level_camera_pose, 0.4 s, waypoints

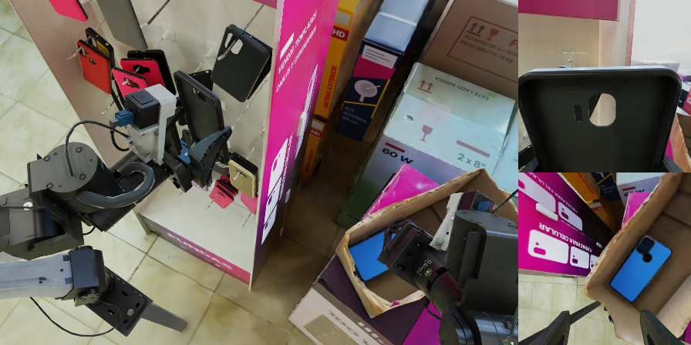R 225 575 160, -1 78 62, 85 34 -41, 61. L -75 442 297, 68 0 73, 73 -3 -68, 77. Camera 809, 0 90 44, 100 0 0
R556644290499578562585534459061 L481611324568500573573497432077

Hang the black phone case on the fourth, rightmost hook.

R565648292518589541568519429061 L481609336555499583583499445062
